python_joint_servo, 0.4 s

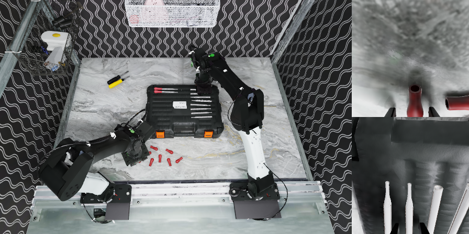R joints 24 136 129 -76 3 113, 451 -109 98, 13 1 -99, -99 -2 -13, 18. L joints -39 80 34 -45 1 -65, 144 187 18, -1 1 -100, 44 -90 -1, 29. Camera -148 40 944, 48 -2 -88, -2 -100 2
right.servo_j([0.427, 2.380, 2.257, -1.324, 0.060, 1.978])
right.gripper.move(0.018)
left.servo_j([-0.676, 1.393, 0.602, -0.789, 0.009, -1.140])
left.gripper.move(0.029)

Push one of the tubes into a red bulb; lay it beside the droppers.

right.servo_j([0.421, 2.367, 2.195, -1.280, 0.062, 1.972])
left.servo_j([-0.678, 1.417, 0.584, -0.745, 0.006, -1.155])
left.gripper.move(0.028)
